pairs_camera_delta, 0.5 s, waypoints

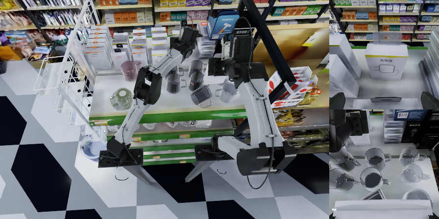R 231 -189 717, -4 -35 94, 100 -6 2, 83. L 93 -393 965, -7 -60 80, 100 -7 3, 91. Camera 827, -1 -47 -88

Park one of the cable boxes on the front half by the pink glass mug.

R: position x=+0 y=-1 z=-1 rotation rx=+0.4 ry=+0.3 rz=-0.2 grip=-8 | L: position x=+2 y=+21 z=+36 rotation rx=-0.9 ry=+0.3 rz=+0.4 grip=+1
